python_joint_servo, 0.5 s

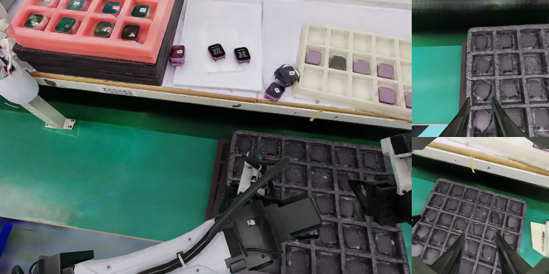R joints -13 73 78 -63 -16 -24, 310 -323 259, 56 15 -81, 28 -96 1, 49. L joints -64 125 120 -69 -29 -59, 280 -97 165, 54 0 -84, -2 -100 -1, 33. Camera 170 -23 699, 40 6 -92, 14 -99 0
right.servo_j([-0.226, 1.275, 1.367, -1.102, -0.274, -0.426])
right.gripper.move(0.049)
left.servo_j([-1.125, 2.181, 2.088, -1.211, -0.498, -1.023])
left.gripper.move(0.033)

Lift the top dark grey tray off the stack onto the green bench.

right.servo_j([-0.345, 1.257, 1.324, -1.149, -0.374, -0.596])
right.gripper.move(0.050)
left.servo_j([-1.160, 2.351, 2.313, -1.281, -0.549, -1.082])
left.gripper.move(0.032)
